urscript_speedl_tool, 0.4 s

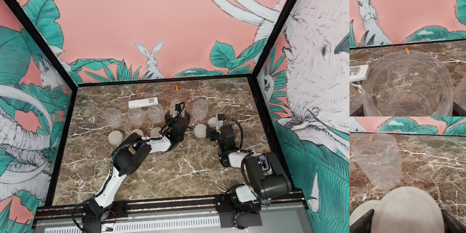R 196 914 467, -12 45 88, 99 1 12, 83. L -3 917 554, -1 27 96, 100 3 1, 84. Camera 992, -2 87 49, 100 2 0

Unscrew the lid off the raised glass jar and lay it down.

speedl(in_tool([0.000, 0.002, 0.000, -0.02, 0.00, 0.01]), a=5) # right
rq_move(71) # right
speedl(in_tool([-0.036, 0.004, 0.009, -0.02, 0.02, 0.01]), a=5) # left
rq_move(72) # left
